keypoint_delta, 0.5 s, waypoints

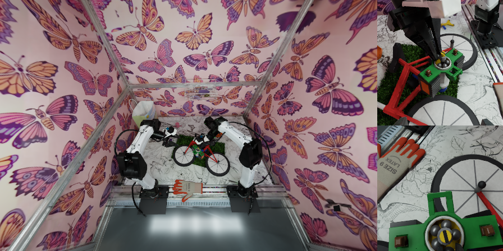R 70 685 366, -61 69 -38, -54 -1 84, 9. L -86 611 373, 91 41 -12, -13 0 -99, 59. Camera 883, -1 77 64, 100 2 0

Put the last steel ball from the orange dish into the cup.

R500499500508501487492500513 L500500500500500496501500505
